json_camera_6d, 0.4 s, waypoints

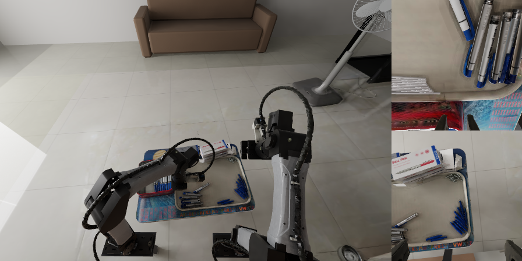R 228 82 602, 0 20 98, 100 0 0, 93. L -75 266 749, -2 65 76, 9 75 -65, 21. Camera 824, 1 -64 -76
{"right": {"position": [0.228, 0.082, 0.602], "rotation": [0.000, -0.979, 0.204, 1.000, 0.001, 0.001], "gripper": 0.093}, "left": {"position": [-0.075, 0.266, 0.749], "rotation": [0.995, -0.057, 0.077, 0.093, 0.755, -0.649], "gripper": 0.021}}

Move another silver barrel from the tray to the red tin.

{"right": {"position": [0.228, 0.082, 0.602], "rotation": [0.000, -0.979, 0.204, 1.000, 0.001, 0.001], "gripper": 0.093}, "left": {"position": [-0.006, 0.313, 0.715], "rotation": [0.993, -0.079, 0.092, 0.120, 0.760, -0.639], "gripper": 0.021}}
